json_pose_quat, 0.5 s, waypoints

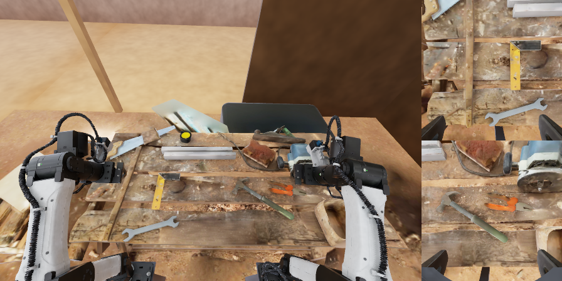R 275 -357 312, 48 0 -88, -2 -100 -1, 94. L 274 351 304, 45 -2 -89, -1 -100 2, 94. Camera -42 4 869, 65 -2 -76, 0 -100 3
{"right": {"position": [0.275, -0.357, 0.312], "rotation": [0.003, -0.969, 0.011, -0.247], "gripper": 0.094}, "left": {"position": [0.274, 0.351, 0.304], "rotation": [0.012, 0.973, -0.001, 0.230], "gripper": 0.094}}

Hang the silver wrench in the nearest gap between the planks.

{"left": {"position": [0.265, 0.319, 0.270], "rotation": [-0.001, 0.979, -0.100, 0.178], "gripper": 0.083}}
